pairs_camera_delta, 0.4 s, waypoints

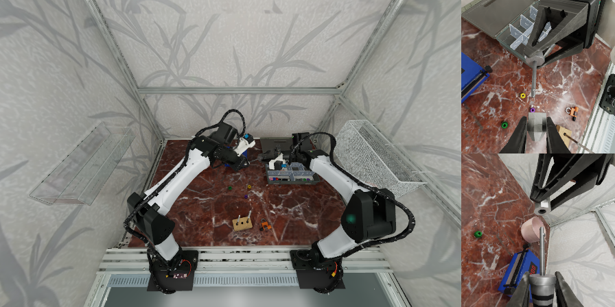R 142 22 685, -95 8 29, -16 -94 -29, 24. L 66 45 642, 66 30 68, 52 47 -71, 18. Camera 798, -1 -63 -77

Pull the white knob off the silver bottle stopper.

R: position x=-1 y=+0 z=-1 rotation rx=+0.1 ry=-0.4 rz=+0.0 grip=-24 | L: position x=-18 y=+12 z=+0 rotation rx=+0.6 ry=+0.4 rz=+0.6 grip=-18
